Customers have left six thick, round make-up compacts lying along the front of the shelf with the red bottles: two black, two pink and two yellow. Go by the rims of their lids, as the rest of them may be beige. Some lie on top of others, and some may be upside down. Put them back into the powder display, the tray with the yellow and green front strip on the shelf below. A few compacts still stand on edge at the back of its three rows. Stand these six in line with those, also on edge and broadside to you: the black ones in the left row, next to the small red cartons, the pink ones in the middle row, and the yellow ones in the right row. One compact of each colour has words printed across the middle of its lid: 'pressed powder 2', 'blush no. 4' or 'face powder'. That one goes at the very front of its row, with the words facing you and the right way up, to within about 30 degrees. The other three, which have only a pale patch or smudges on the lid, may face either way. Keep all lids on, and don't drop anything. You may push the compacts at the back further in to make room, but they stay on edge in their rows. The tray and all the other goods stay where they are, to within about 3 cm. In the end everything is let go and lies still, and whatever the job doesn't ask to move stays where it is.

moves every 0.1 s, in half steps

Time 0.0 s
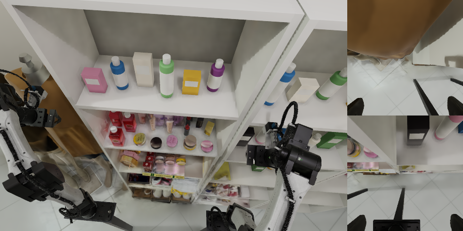C555 R586666322502589545600501492094 L378667358505589546600497493094

R472510503504500500500
R443518505509500500500
R422524507513502499500
R426520508518510499500
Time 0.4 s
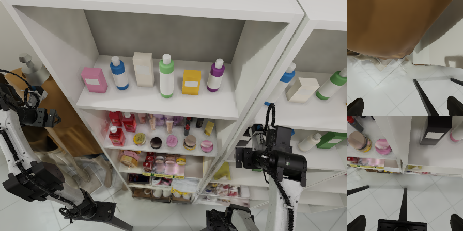C555 R574670322498589546600502502094 L378667358505589546600497493094

R436520515520518500500
R442522522520522500500
R443524529518526499500
R446522533518528499500
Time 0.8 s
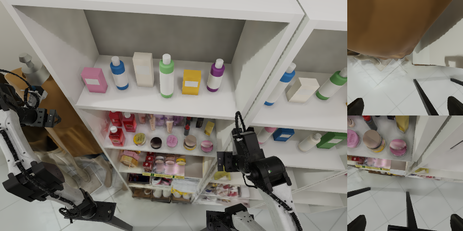C555 R560676323497587549600501505094 L378667358505589546600497493094

R446524533516528498500
R464518532514526498500
R458518529516524498500
R450520528518522499500
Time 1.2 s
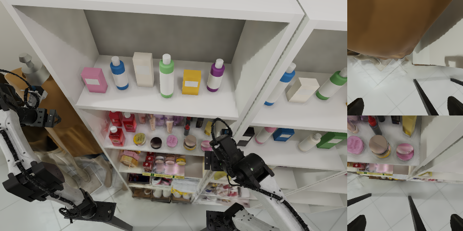C555 R550681325501585552600499500094 L378667358505589546600497493094

R432524524520516500500
R432524524522516501500
R431522526523518502500
R430522528523516502500
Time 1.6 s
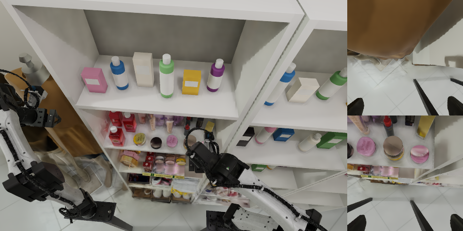C555 R537686327502582557600498500094 L378667358505589546600497493094

R430522528523516502500
R429520527523514504500
R429520527523514504500
R427520526523512504500
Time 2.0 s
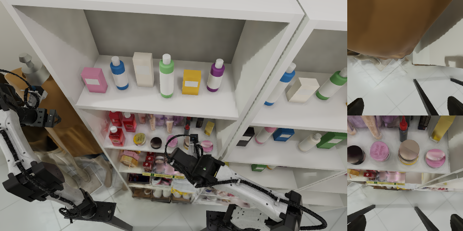C555 R524692329503579562600498498094 L378667358505589546600497493094

R427518526523512504500
R429514525523510504500
R448502523520510505500
R453492521520508505500
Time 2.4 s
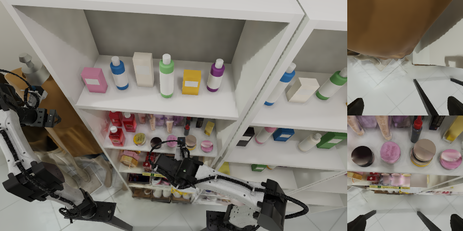C555 R515698331505576565600497497094 L378667358505589546600497493094

R458486520519508506500
R459488519518506504500
R464492517516506503500
R472490514514506502500
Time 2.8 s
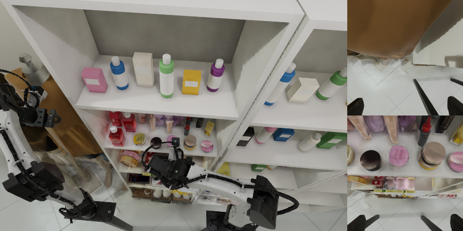C555 R509699332504574568600498496094 L378667358505589546600497493094

R476488513514506502500
R479486512513506501500
R479488512513504499500
R480490511513504499500
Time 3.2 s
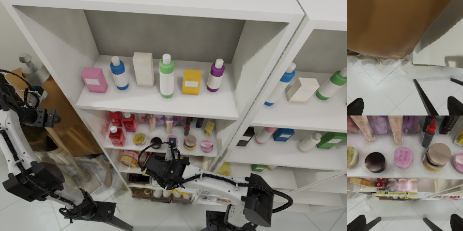C555 R505700333504572569600499495094 L378667358505589546600497493094

R482490510512504499500
R487488509511504500500
R491484509511504500500
R497484507511504500500
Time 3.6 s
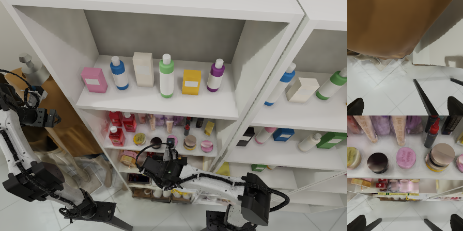C555 R503701333504571570600500495094 L378667358505589546600497493094

R497484507510504498500
R497486507510504498500
R498486505510504498500
R500490504507504499500
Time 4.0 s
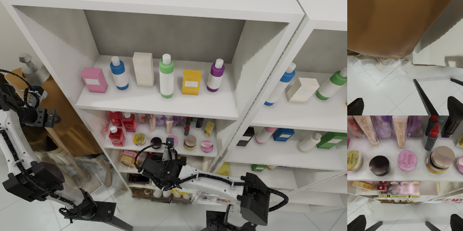C555 R502699334504569572600501494094 L378667358505589546600497493094

R503492503
R504496502
R504500500
R504502500
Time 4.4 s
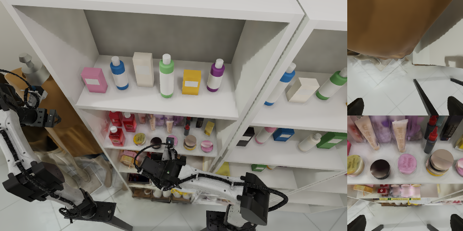C555 R502698334504568574600501493094 L378667358505589546600497493094

R503502499
R503502499
R503502499
hold
R503502499
R503502499
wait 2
R490522517495502498480
R476542538491506500480
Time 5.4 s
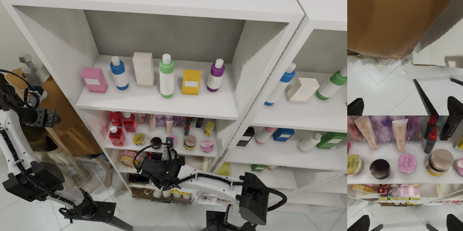C555 R502699335505568573600501493085 L378667358505589546600497493094

R464558552487508501489
R472546542489508504500
R461540542487508509500
R450540543485510513500
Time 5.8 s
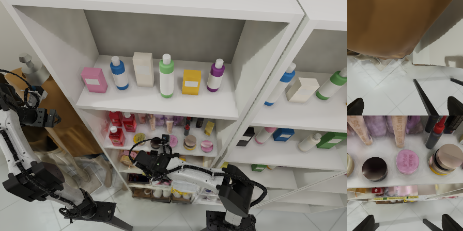C555 R499707340512572569599495488075 L378667358505589546600497493094

R443552553483514514500
R447566553479516512500
R452568548477516512500
R453562545479516512500
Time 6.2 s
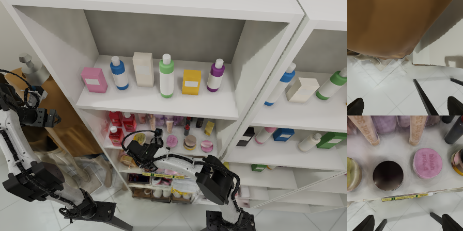C555 R489717351514578561598499480075 L378667358505589546600497493094

R472546529482514510500
R482542520483512508500
R486538516485510504500
R485536519487508505500
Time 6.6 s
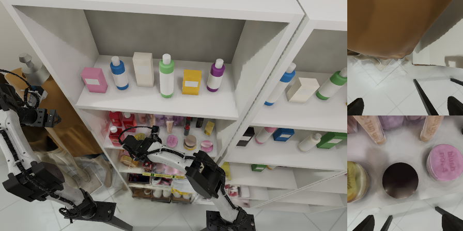C555 R483722355514581557597501476075 L378667358505589546600497493094

R488538517488506503500
R494534513488506501500
R495528511490506502500
R497526512490506502500
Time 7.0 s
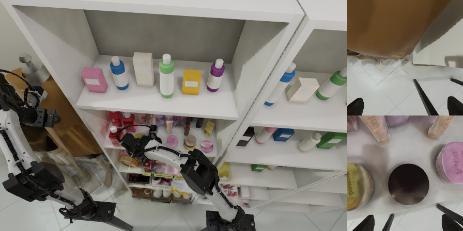C555 R481725358514583555597501474075 L378667358505589546600497493094

R498526510491506500500
R500526511491506500500
R500528509491506500500
R505524504491504500500
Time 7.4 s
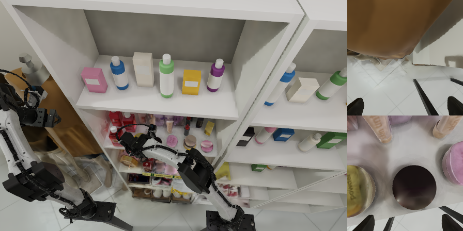C555 R480727359515583553596500473075 L378667358505589546600497493094

R505518502493504501500
R506514501493504501500
R506514501493504501500
R506514501493504501500
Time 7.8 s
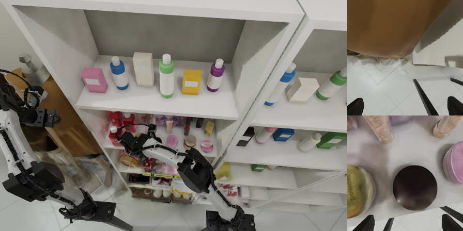C555 R479727360515584553596500473075 L378667358505589546600497493094

R506516501493504501500
R506516501496504500500
R504510500
hold
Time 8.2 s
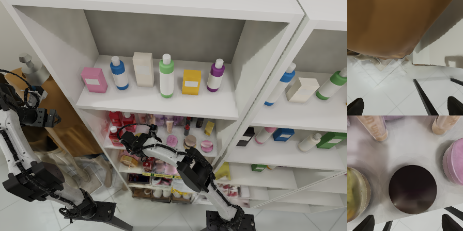C555 R480729360516585551596500471075 L378667358505589546600497493094

hold
hold
R509512513498498499500
R516520523
R522528530
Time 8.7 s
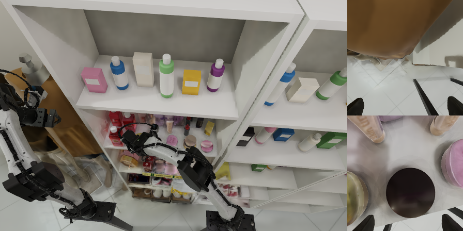C555 R481730361516585550595500470075 L378667358505589546600497493094

R517532530
R506530525500494500500
R495526520501492503500
R494524517501492503500
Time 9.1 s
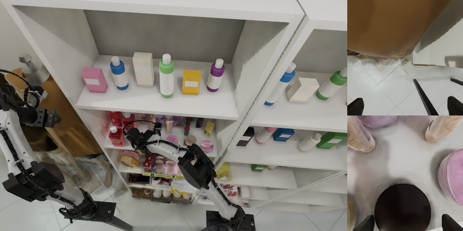C555 R485733364517586548595499468075 L378667358505589546600497493094

R496524518500492500500
R496524518500494500500
R496524518501494498500
R494518517502494501500
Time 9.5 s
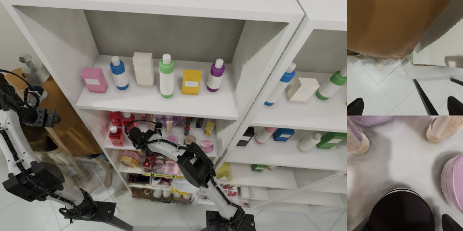C555 R486736366518586547595498468075 L378667358505589546600497493094

R492510514504494502500
R490504513505494502500
R491504511504494502500
R491506509504494502500
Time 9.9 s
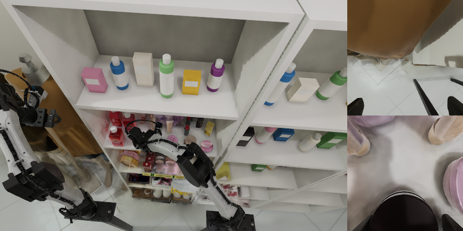C555 R486737367517586547595499468075 L378667358505589546600497493094

R492506507504494502500
R492506507504494502500
R496506505
R498504504
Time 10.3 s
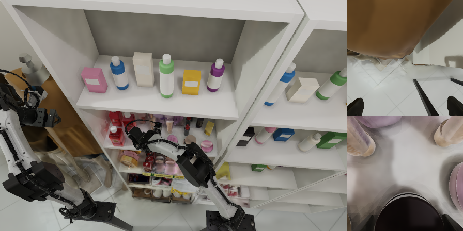C555 R485737368515586549595500470075 L378667358505589546600497493094

hold
hold
R503502497
R505502498
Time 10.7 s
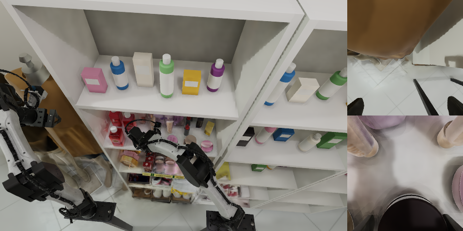C555 R484737368514586550596501471075 L378667358505589546600497493094

R505502498
R504502495499500497495
R503502497499500497495
R505502498499500497495
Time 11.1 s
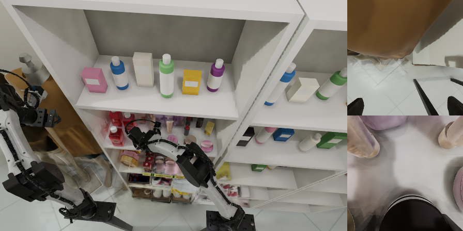C555 R484737368514585550596501471070 L378667358505589546600497493094

R503502497498500499495
R503502497498500499495
R504502495496500498495
R504502495496500498495
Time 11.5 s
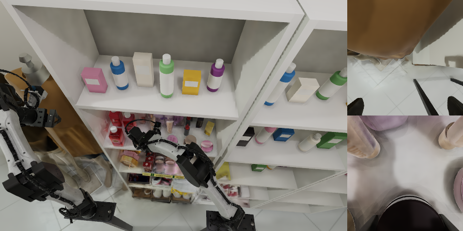C555 R484737369514585551596501471065 L378667358505589546600497493094

R504502495496500498495
R504502495496500498495
R504502495496500498495
R504502495496500498495
